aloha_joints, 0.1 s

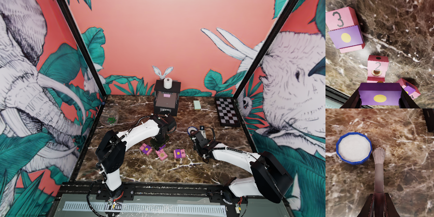R joints 38 81 37 -19 34 33, 288 -195 55, 64 -21 -74, -11 -98 19, 13. L joints -45 103 81 -67 -1 -90, 236 70 89, 1 -1 -100, 70 -72 1, 54. Camera -115 53 863, 64 1 -77, 2 -100 1
[-0.786, 1.797, 1.415, -1.171, -0.011, -1.565, 0.56, 0.670, 1.420, 0.649, -0.335, 0.596, 0.576, 0.14]

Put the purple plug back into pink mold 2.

[-0.875, 1.844, 1.350, -1.096, -0.010, -1.516, 0.14, 0.602, 1.470, 0.571, -0.091, 0.604, 0.781, 0.00]
